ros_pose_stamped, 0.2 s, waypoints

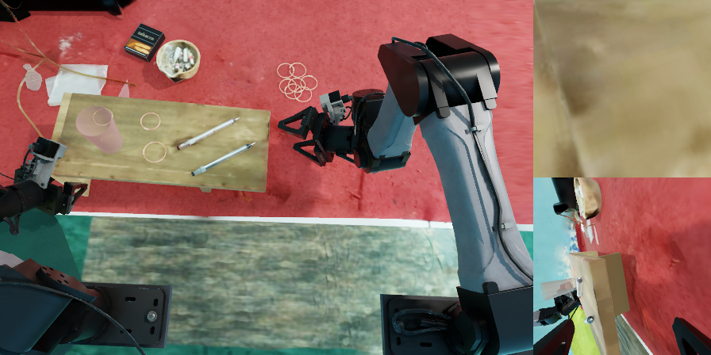R 369 -27 83, 23 87 -42, -16 -40 -90, 91. L 254 461 68, 54 -22 -81, -38 -93 1, 72. Camera 35 1 848, 29 3 -96, 4 -100 -2
right_pose: {position: {x: 0.3694, y: -0.0268, z: 0.0832}, orientation: {x: -0.833, y: 0.134, z: -0.055, w: 0.533}}
right_gripper: {position: 0.0910}
left_pose: {position: {x: 0.2538, y: 0.4614, z: 0.0679}, orientation: {x: 0.935, y: -0.181, z: 0.299, w: 0.061}}
left_gripper: {position: 0.0718}

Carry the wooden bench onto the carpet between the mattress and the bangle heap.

right_pose: {position: {x: 0.3871, y: 0.0160, z: 0.0898}, orientation: {x: -0.812, y: 0.074, z: -0.097, w: 0.571}}
right_gripper: {position: 0.0920}
left_pose: {position: {x: 0.2530, y: 0.4611, z: 0.0681}, orientation: {x: 0.935, y: -0.181, z: 0.298, w: 0.061}}
left_gripper: {position: 0.0716}
